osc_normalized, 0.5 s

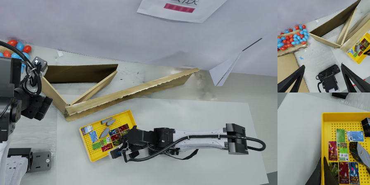R 6 -45 47, -15 56 -81, 96 29 2, 3. L 185 264 287, 38 -22 -90, -49 -87 0, 88. Camera -2 204 917, 27 -39 -88, -12 -92 38

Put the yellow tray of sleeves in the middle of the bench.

[-0.001, 0.000, 0.001, -0.007, -0.006, 0.001, 1.00, 0.000, 0.000, 0.000, 0.000, 0.000, 0.000, -0.93]
